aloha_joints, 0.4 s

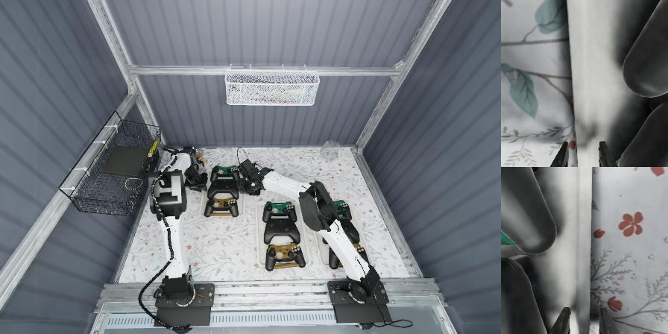R joints 43 145 120 -37 2 46, 441 98 18, 36 30 -89, -2 -95 -32, 23. L joints 5 133 105 -62 12 6, 446 304 23, 2 -21 -98, -2 -98 21, 24. Camera -118 78 867, 64 -1 -77, -2 -100 0
[0.081, 2.321, 1.833, -1.078, 0.217, 0.099, 0.25, 0.752, 2.533, 2.097, -0.647, 0.038, 0.809, 0.24]

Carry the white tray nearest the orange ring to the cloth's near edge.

[0.080, 2.343, 1.841, -1.083, 0.218, 0.098, 0.00, 0.751, 2.543, 2.104, -0.662, 0.036, 0.807, 0.00]
